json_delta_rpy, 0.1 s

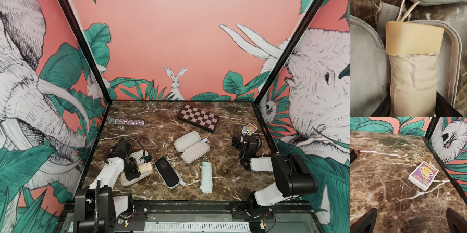R 373 -352 73, 83 -35 -43, -28 -93 22, 93. L 180 286 26, 13 -19 -97, -89 -45 -3, 54. Camera -129 87 894, 63 -2 -78, 0 -100 2

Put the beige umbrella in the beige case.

{"left": {"position": {"x": 0.1, "y": 0.0, "z": 6.4}, "rotation": {"roll": 0.0, "pitch": -0.2, "yaw": 0.0}, "grip": 0.57}}
